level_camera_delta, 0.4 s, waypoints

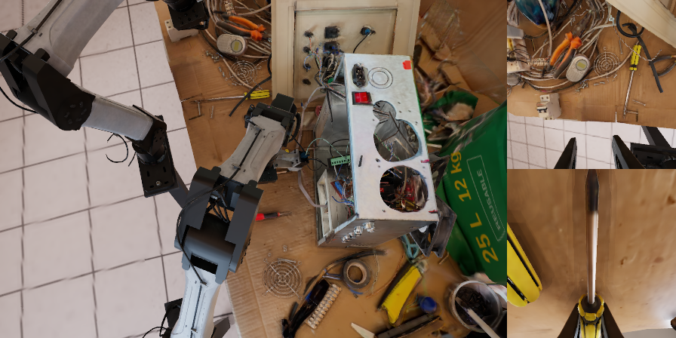R 0 799 286, -18 98 -5, 15 -2 -99, 19. L -111 567 554, 23 91 34, 27 27 -92, 35. Camera 817, 0 94 35, 100 0 0

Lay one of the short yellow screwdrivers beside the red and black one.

R496496499501501500481 L500500500501499500499
